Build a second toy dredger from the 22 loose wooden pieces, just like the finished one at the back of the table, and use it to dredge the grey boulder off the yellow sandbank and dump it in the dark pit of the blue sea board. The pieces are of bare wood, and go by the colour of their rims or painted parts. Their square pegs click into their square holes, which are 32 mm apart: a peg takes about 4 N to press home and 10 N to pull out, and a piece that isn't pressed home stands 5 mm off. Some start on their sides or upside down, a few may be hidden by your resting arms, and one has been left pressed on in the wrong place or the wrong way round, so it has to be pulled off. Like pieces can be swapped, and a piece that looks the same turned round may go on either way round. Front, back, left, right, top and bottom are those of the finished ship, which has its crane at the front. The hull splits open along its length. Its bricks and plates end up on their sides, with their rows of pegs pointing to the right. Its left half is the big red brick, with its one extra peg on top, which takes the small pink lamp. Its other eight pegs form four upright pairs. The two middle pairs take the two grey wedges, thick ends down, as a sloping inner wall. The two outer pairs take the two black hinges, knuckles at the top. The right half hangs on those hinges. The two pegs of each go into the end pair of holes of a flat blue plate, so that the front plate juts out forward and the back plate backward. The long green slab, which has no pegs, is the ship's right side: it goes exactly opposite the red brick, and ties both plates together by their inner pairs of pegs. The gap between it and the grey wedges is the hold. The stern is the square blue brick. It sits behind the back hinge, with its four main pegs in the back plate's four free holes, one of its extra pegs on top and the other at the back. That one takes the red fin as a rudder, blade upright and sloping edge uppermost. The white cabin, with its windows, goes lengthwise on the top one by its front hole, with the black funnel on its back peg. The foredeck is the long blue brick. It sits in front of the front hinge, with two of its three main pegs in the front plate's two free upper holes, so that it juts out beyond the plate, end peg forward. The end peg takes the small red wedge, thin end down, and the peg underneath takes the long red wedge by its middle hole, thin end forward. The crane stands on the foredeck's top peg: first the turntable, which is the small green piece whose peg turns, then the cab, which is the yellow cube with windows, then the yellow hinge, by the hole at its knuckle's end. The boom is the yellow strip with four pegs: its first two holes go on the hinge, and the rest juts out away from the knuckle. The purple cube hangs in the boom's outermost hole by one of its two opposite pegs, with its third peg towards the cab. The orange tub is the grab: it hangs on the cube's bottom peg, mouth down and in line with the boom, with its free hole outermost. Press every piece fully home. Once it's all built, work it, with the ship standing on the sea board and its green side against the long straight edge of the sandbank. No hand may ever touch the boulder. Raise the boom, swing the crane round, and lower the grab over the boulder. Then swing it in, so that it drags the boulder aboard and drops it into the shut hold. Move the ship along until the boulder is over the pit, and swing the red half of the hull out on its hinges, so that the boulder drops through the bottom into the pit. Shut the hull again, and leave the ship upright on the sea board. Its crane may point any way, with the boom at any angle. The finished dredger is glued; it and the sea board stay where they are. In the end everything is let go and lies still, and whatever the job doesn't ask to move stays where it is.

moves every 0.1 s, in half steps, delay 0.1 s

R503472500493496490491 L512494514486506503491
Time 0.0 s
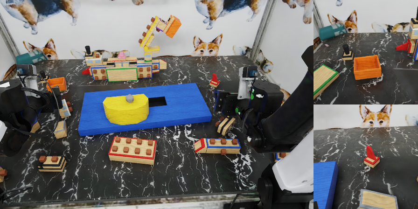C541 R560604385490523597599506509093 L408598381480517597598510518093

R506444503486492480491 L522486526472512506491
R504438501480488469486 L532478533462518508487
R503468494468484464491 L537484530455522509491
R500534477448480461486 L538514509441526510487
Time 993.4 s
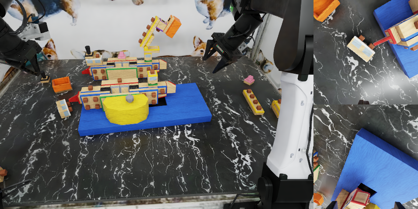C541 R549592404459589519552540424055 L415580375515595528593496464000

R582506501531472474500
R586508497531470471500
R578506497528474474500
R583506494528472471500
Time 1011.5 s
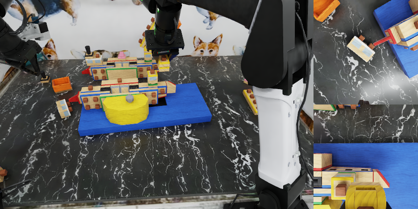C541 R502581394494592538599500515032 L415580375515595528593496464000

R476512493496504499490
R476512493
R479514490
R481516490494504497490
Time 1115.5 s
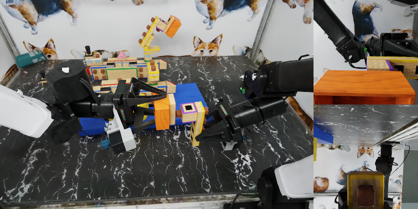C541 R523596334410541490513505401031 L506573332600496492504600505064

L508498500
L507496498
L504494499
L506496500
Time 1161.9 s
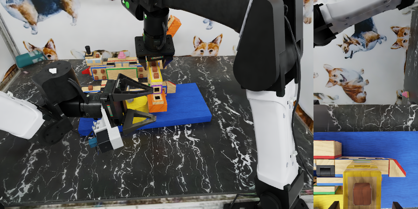C541 R497583388496594535599499514051 L499574334600496493505600504083

R499496501
R499496501
R499496501
R499484496 L486474512500496500500
R498472493 L472450523500492497500
R500462489 L462426533501488496500
R500472489 L474436522501494496500
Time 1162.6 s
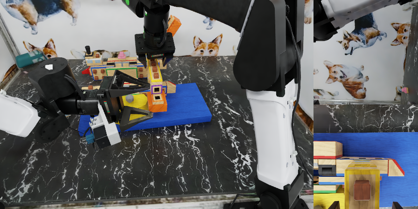C541 R497578388495593536599500514051 L495567338600494498506600507083

R501478482 L475444523496490499500
R502478480 L471450530490484499500
R501470479 L463438542491476497500
R501464479 L458426549491468494505
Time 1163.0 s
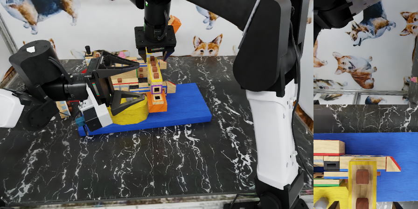C541 R497574386494593537599501514051 L491560341600493504507600507083

R504466476496500496500 L457430556489462495505
R504478479494500494500 L464446552487464496500
R504500484493500493500 L459454557486460495500
R503520489491500492500 L453454563483456495500
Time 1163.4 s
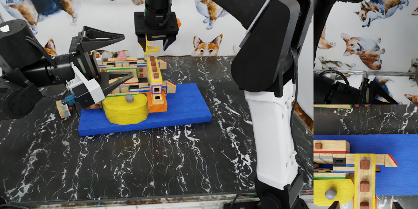C541 R498565384492592538599503514051 L485550348597490521509599506087

R501526493491500492500 L459462554486462495500
R497524497493500493500 L453458555487460493500
R496522499494500494500 L446462559484456493500
R494518500 L456470549486464495500
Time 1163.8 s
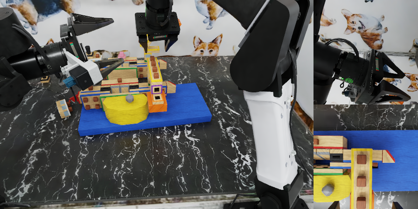C541 R499567383494593536599501514051 L478546356591491539509600502087

R494516500 L447468552486462495500
R494514500 L442470555484458493500
R493516502 L425474564480450495500
R493514502 L419476564480448495500
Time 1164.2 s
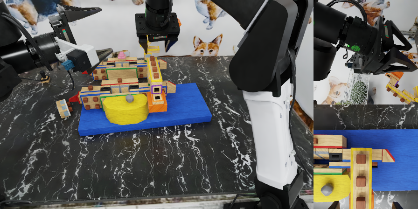C541 R499567383494593536599501514051 L469543366580494560511599496087

R493514502 L415486562476448496500
R493516502 L415498562473448499500
R494516500 L438502541479462499500
R494516500 L438508538479466499500
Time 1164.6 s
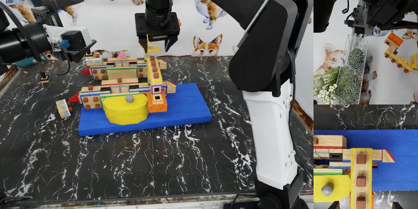C541 R499567383494593536599501514051 L458543374565503576511598487087

R494516500 L433516538475464500500
R494516500 L441506532482470499500
R494516500 L441514532477470500500
R494516500 L438528535473470502500
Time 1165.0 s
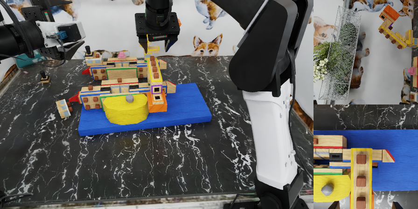C541 R499567383494593536599501514051 L450546378554511583512597480087

R494516500 L447524529476474502500
R496512501 L444530529473474502500
R497508500 L441538527470476502500
L448528522475478500500
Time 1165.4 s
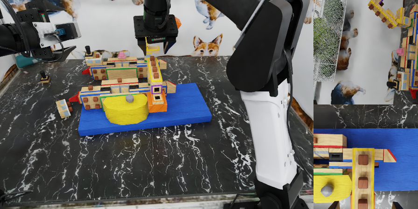C541 R498568383495594535599500514051 L441552383543525587513594467087

L448538519472480501500
L448546516467480499500
L454536514473482499500
L454544511469484498500
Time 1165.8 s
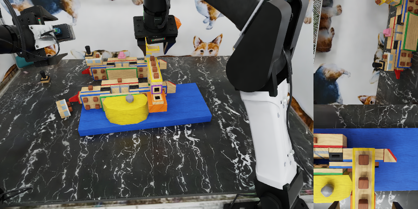C541 R498568383495594535599500514051 L432561387532541586516586452087

L452550507466484498500
L459536508472486498500
L460546504469488495500
L460554498465488494500
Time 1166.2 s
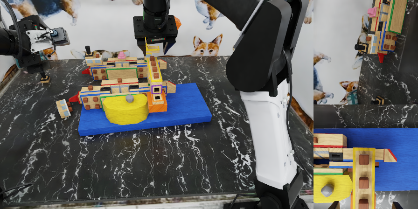C541 R498568383495594535599500514051 L424569388525555580521577440087

L467540499470490493500
L472548495467492491500
L473554491463494487500
L480540492473496488500
